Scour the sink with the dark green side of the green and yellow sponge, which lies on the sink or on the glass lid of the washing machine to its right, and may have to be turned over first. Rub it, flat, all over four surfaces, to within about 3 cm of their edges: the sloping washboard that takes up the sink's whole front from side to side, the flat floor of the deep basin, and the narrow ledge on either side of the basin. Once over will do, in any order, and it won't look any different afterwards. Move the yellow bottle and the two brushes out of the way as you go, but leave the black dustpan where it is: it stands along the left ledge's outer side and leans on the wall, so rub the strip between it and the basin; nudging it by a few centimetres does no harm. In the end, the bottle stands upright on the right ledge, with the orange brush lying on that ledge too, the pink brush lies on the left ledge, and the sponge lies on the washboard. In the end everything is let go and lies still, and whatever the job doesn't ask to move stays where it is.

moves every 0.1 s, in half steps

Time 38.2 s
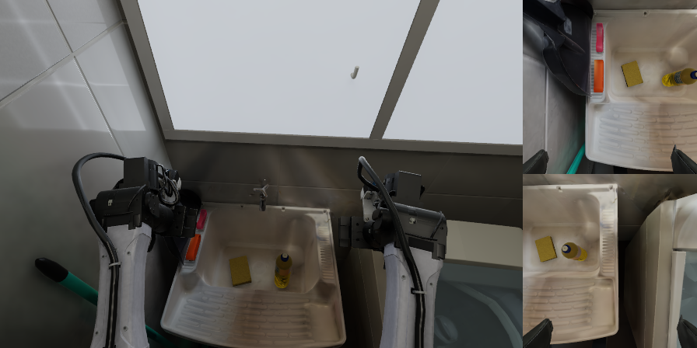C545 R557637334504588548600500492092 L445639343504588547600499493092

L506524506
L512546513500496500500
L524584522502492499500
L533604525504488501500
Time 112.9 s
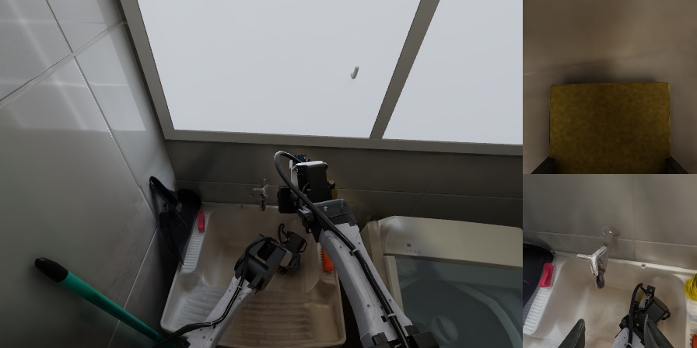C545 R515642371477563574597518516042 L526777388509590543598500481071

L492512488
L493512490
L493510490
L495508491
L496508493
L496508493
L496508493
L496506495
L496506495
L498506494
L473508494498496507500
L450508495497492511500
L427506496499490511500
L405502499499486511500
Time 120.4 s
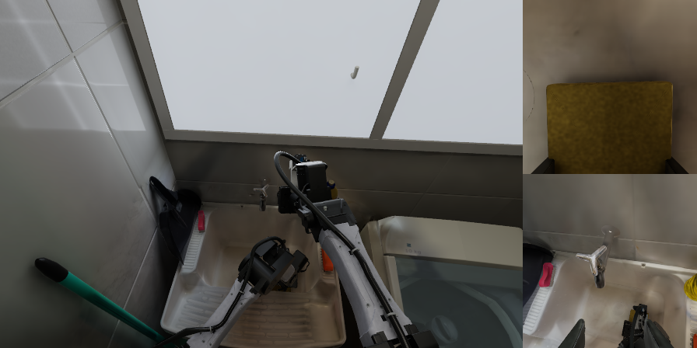C545 R515642371477563574597518516042 L520777367497593537600506493071

L560454542513502481500
L560456542513502481500
L500500500500500500500
L500500500
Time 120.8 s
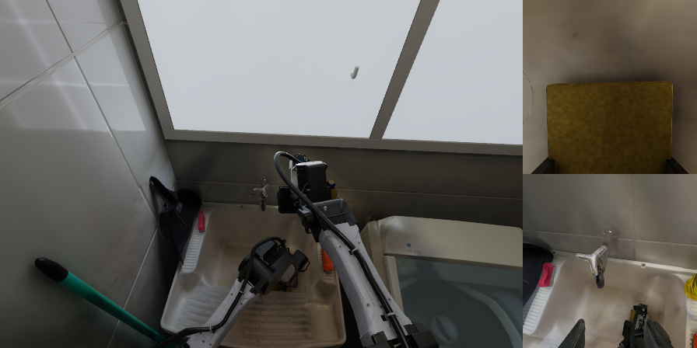C545 R515642371477563574597518516042 L520777367497593537600506493071

hold
L505498503
L505496503
L508496504
L508496504
L506496504
L506496504
L505496503
L505496503
L505496503
L506496504
L506496504
L506496504
L506496504
L506496504
L503496503
L503496503
L503498503
L503498501
L503498501
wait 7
L521498500500502494500
L540498500499502490500
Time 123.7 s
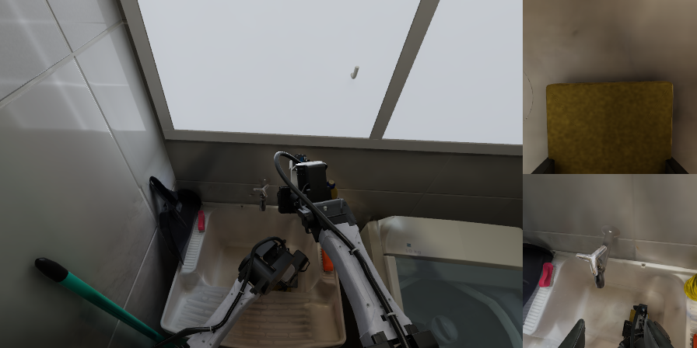C545 R515642371477563574597518516042 L520777367497593536600506493071

L554498497500504485500
L565498498498504482500
L565500494498506482500
L556500492496504482500
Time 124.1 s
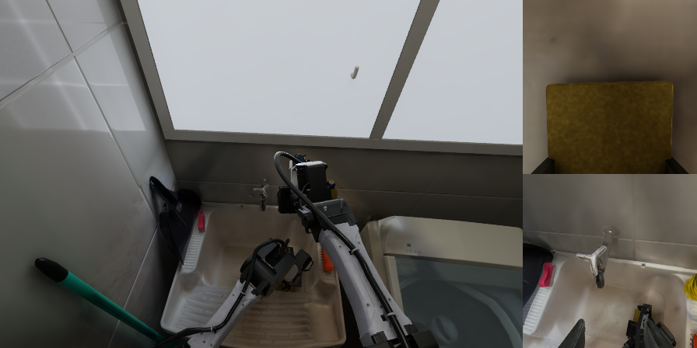C545 R515642371477563574597518516042 L525777367501593537600502491071

L549500490497504484500
L541500495498502486500
L535500499498502488500
L536500501498502488500
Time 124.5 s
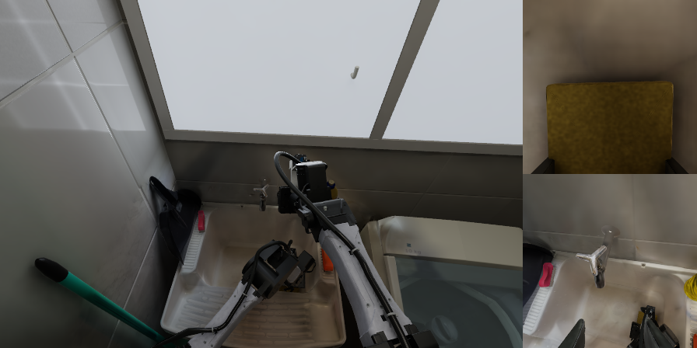C545 R515642371477563574597518516042 L528777366504593536600500491071

L542498501498504486500
L548498499498504486500
L548496499500504485500
L546496500500504485500
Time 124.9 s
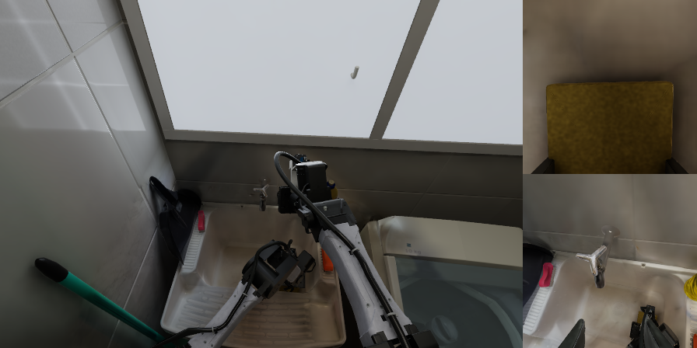C545 R515642371477563574597518516042 L528778366504594535600499491071

L546494500500504485500
L546494500500504485500
L546492500500504485500
L500500500500500500500
hold
L500498500
L499496498
L499496498
L499496498
L499496498
L499496498
L499496498
L499496498
L499496498
L499496498
L499496498
L499496498
L484478503
L471460507
L452436513
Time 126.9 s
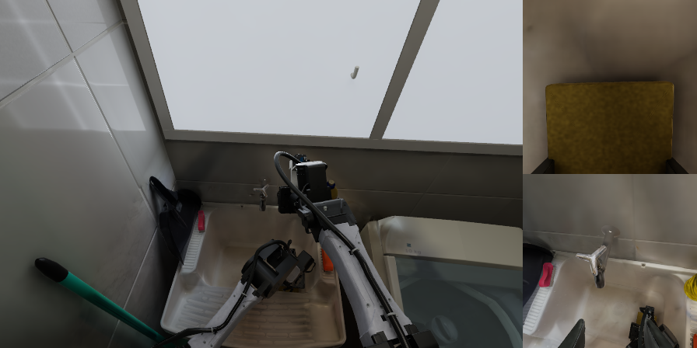C545 R515642371477563574597518516042 L527776364504594533600499490071

L440416523497500499500
L424382537497500497500
L417350543496502495500
L412338534494504494500
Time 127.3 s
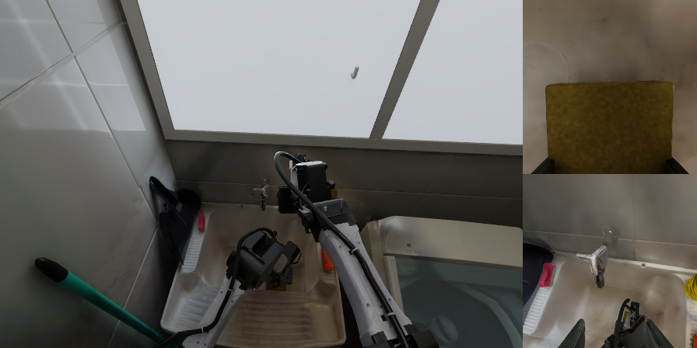C545 R515642371477563574597518516042 L512763364502597524600500492071

L411342522492506494500
L403358499492508494500
L398370484492510494500
L393388461492510494500
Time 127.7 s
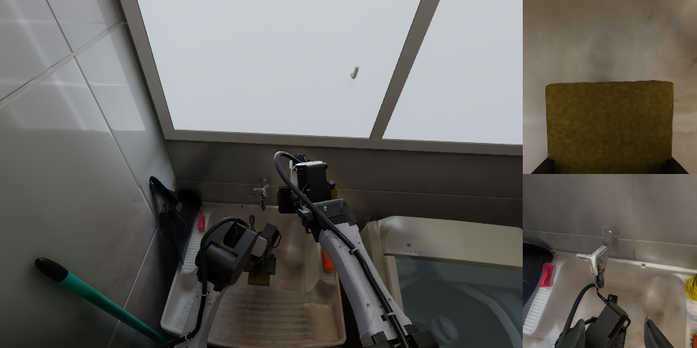C545 R515642371477563574597518516042 L495743360502599515600499492071

L392400446494510496500
L391416430496510495500
L390426420499512496500
L389436416499512498500
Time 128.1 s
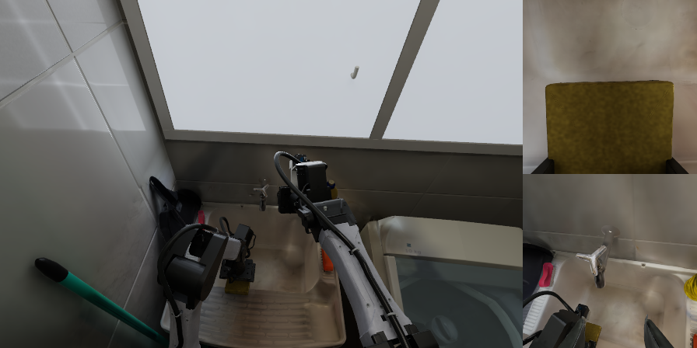C545 R515642371477563574597518516042 L476731346503600508599497490071

L388442412499512498500
L384448413501512497500
L382452414501512497500
L391460423504512499500
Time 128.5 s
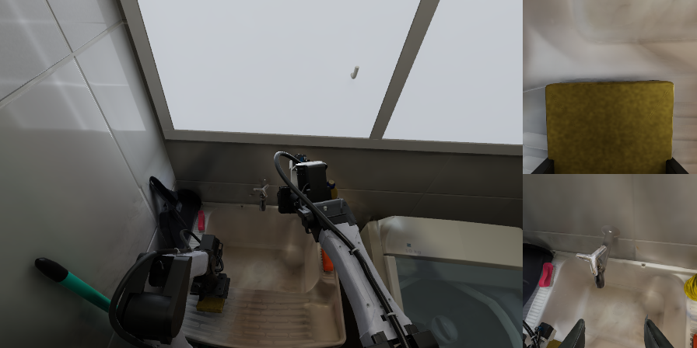C545 R515642371477563574597518516042 L457724330505600504599496491071

L401466435504514501500
L426484452504516501500
L445498467506516500500
L472514479504514501500
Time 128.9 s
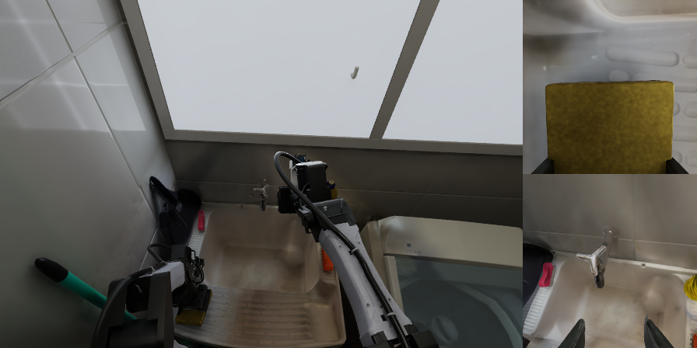C545 R515642371477563574597518516042 L445723321505600502599495488071

L489522491506510500500
L494526500506506500500
L493532492
L494522489
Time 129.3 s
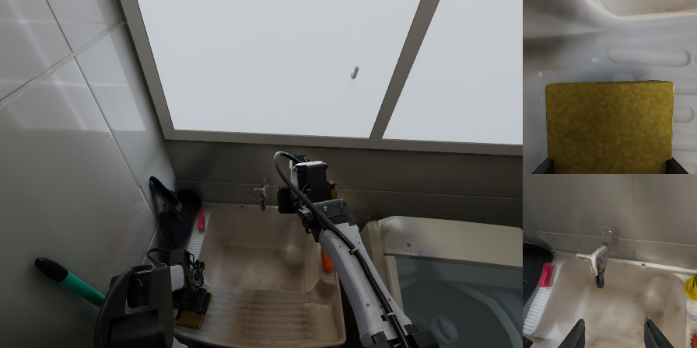C545 R515642371477563574597518516042 L444726321505600504599496484071

L495512491
L494508494
L494508494
L494508494
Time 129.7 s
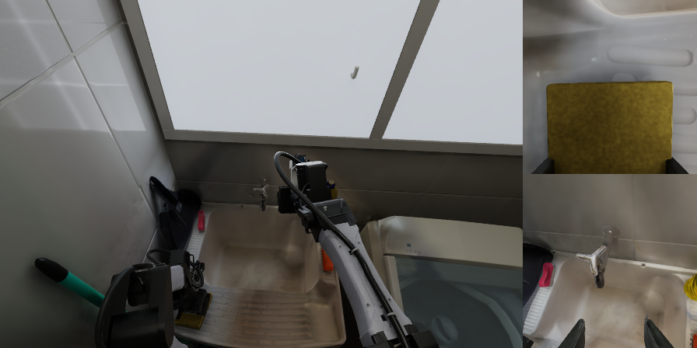C545 R515642371477563574597518516042 L444727321505600504599495484071

L494506494
L494506494
L494506494
L516502484494502496500
L536494474486502494500
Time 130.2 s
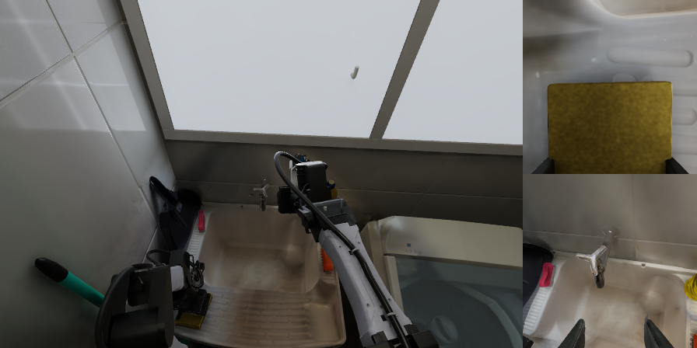C545 R515642371477563574597518516042 L445727321505600504599495483071

L556492472486500494500
L574492468490494495500
L584492467493488492500
L588492461493484490500
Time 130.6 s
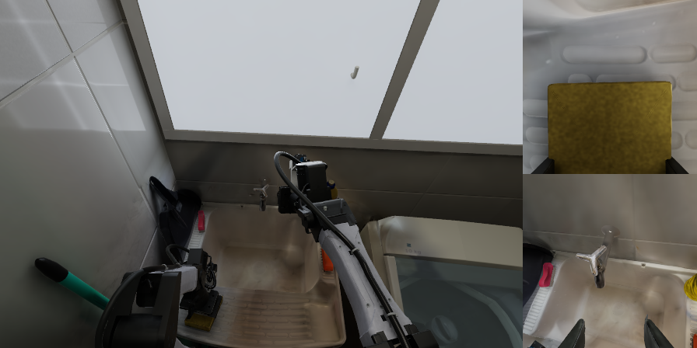C545 R515642371477563574597518516042 L455726319505600501598496478071

L585494464493482490500
L586494466493480490500
L584494467494480489500
L584494469494480489500
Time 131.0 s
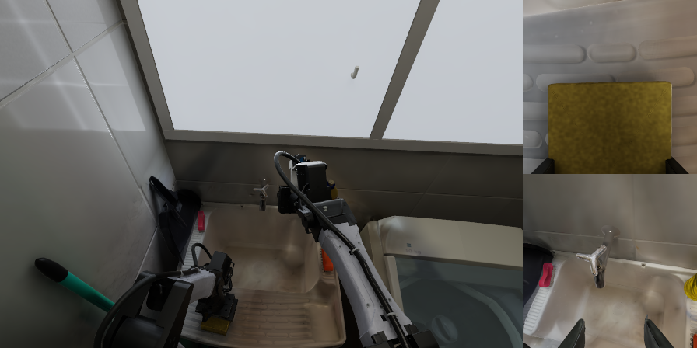C545 R515642371477563574597518516042 L467725317505600500598495479071

L586494473494478489500
L590492473493478490500
L599490475492478488500
L600492477492478488500
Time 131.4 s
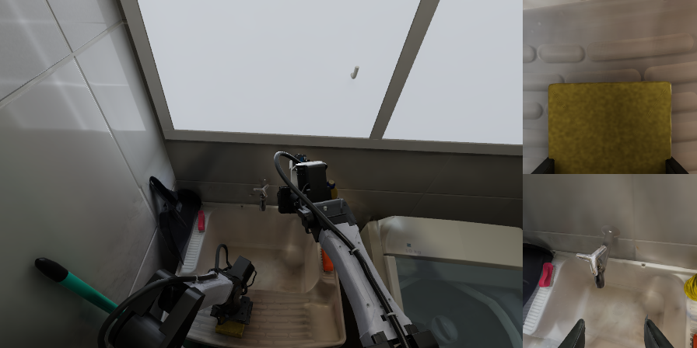C545 R515642371477563574597518516042 L479725314504600501598497481071

L597492482493478490500
L596490484491478492500
L594490487493478492500
L594490491496480493500
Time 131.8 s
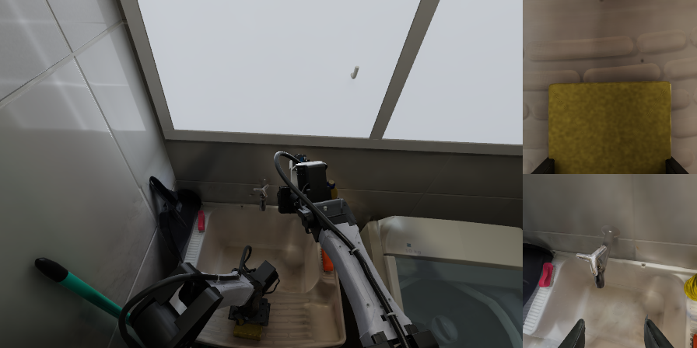C545 R515642371477563574597518516042 L492724313504600500599496485071

L592490494496480495500
L595490495498480494500
L594490499498480494500
L594492499500482494500
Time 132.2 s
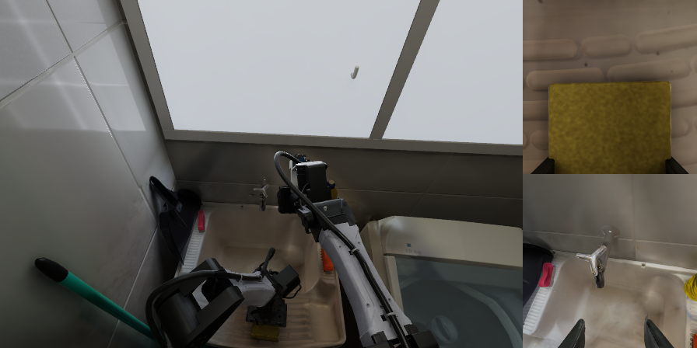C545 R515642371477563574597518516042 L504725312502600499599498489071

L595492501500482494500
L597490501500484494500
L602490503500484494500
L600490504500484494500
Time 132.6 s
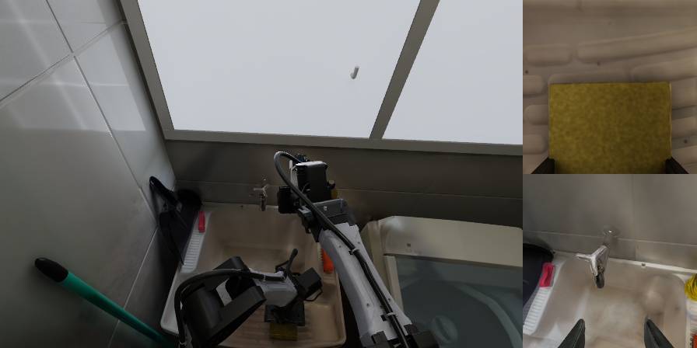C545 R515642371477563574597518516042 L517725312502600500600498493071

L594494504501484496500
L590496505501486497500
L588498505501488497500
L595496507501490496500
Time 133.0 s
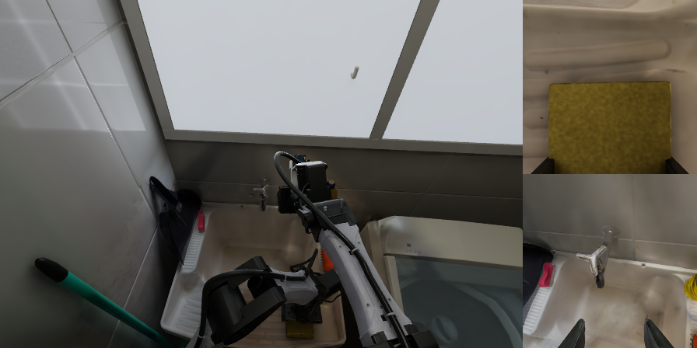C545 R515642371477563574597518516042 L529726314499600501600501498071

L599496508500490494500
L599498506501490496500
L560506523509486501500
L528514541514484506500
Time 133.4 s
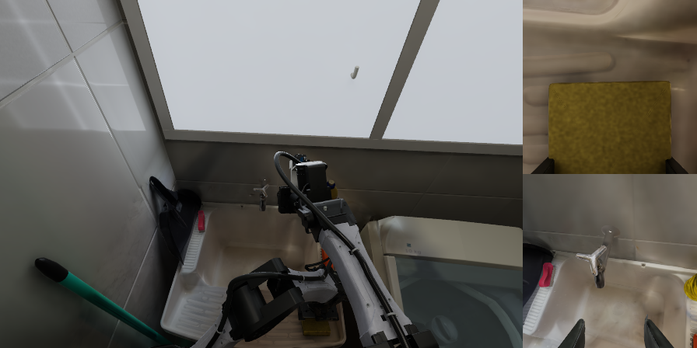C545 R515642371477563574597518516042 L540728316497600501600503501071

L496518554514482512500
L476522564514480517500
L461520556505480517500
L446520549500482519500
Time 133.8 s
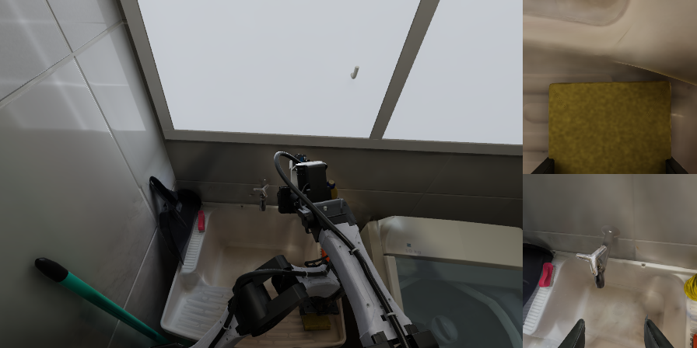C545 R515642371477563574597518516042 L539730320494600501600506507071

L429514540499492515500
L418512533501504508500
L398514535502512506500
L382512538502518506500
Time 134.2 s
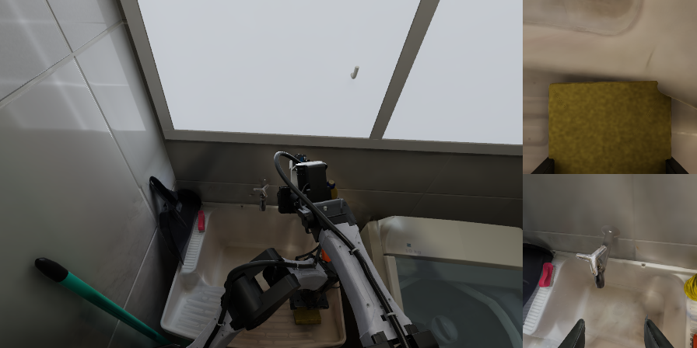C545 R515642371477563574597518516042 L532731325497600501600503504071

L381512528500520506500
L386506518498520507500
L392500509498514507500
L395498506498508507500
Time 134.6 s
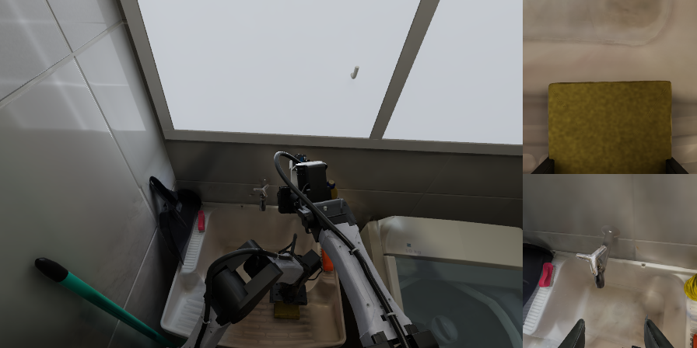C545 R515642371477563574597518516042 L517732328498600501600502496071

L398500501499504509500
L399498501499504509500
L397498499499502509500
L394498498499502509500
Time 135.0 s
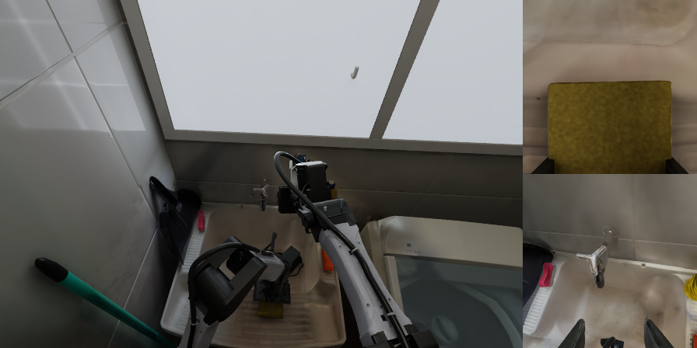C545 R515642371477563574597518516042 L505732329499600500600501495071

L394498498501502508500
L397498499501502510500
L399498499501502510500
L399498499501502510500
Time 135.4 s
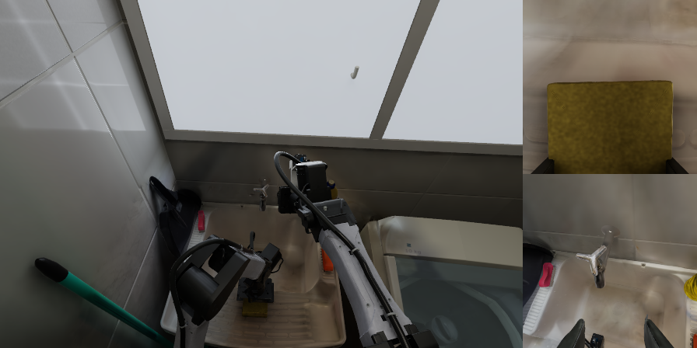C545 R515642371477563574597518516042 L492732330499600500600501497071

L396498498501504510500
L396498498501506510500
L396496496501506510500
L396494496499506511500
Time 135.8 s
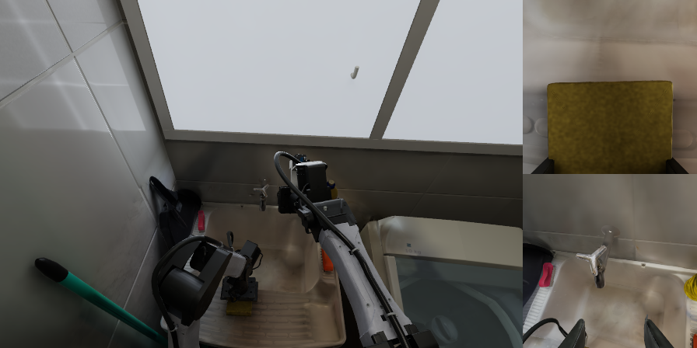C545 R515642371477563574597518516042 L479732331500600500600500497071

L398496495500506513500
L399496494502504512500
L400494490501508508500
L398492484498512507500
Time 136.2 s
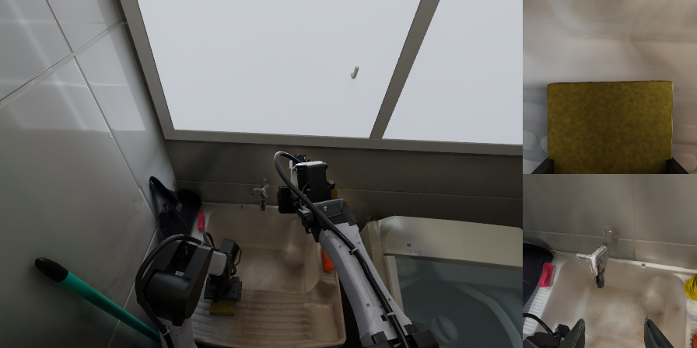C545 R515642371477563574597518516042 L466732331500600499600500496071

L403492479497522503500
L405490478498528501500
L411492478499530503500
L421494481499530504500
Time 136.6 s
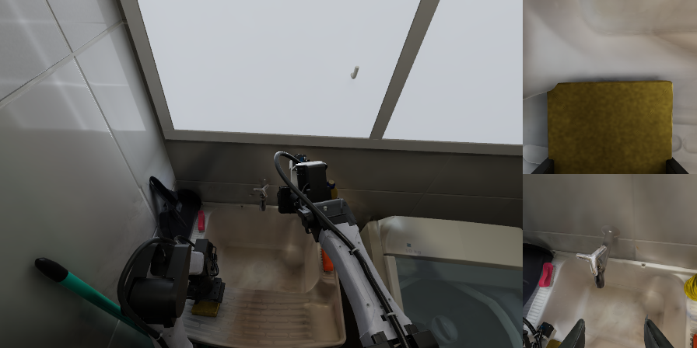C545 R515642371477563574597518516042 L453731330504600500599496489071

L433494481498526507500
L452490473496516508500
L464488465494508508500
L471488461494500508500
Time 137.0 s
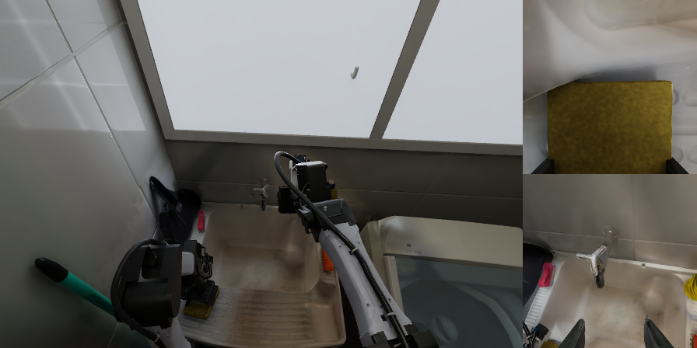C545 R515642371477563574597518516042 L449730328506600499598494481071

L475488462494496506500
L480490462494494506500
L483492466494494506500
L483490466497484509500
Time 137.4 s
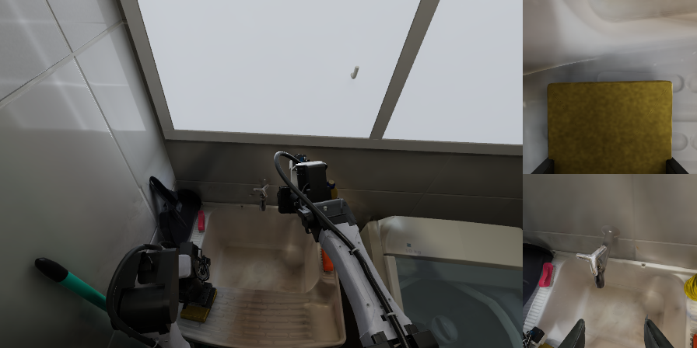C545 R515642371477563574597518516042 L447729326506600499598494482071

L484486463499472515500
L483488468498474513500
L487494473497480509500
L489498478496486508500
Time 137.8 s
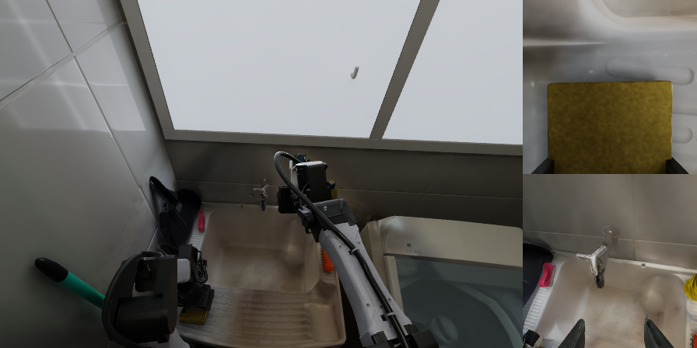C545 R515642371477563574597518516042 L446728324502600499599498490071

L492498482497490505500
L500500500500500500500
hold
hold
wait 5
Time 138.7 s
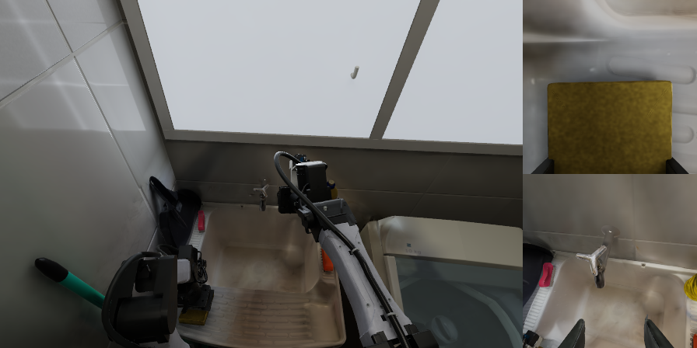C545 R515642371477563574597518516042 L446728323502600499600498491071

L498498501500500500517
L498496501500500500517
L500496500500500500509
L499496503
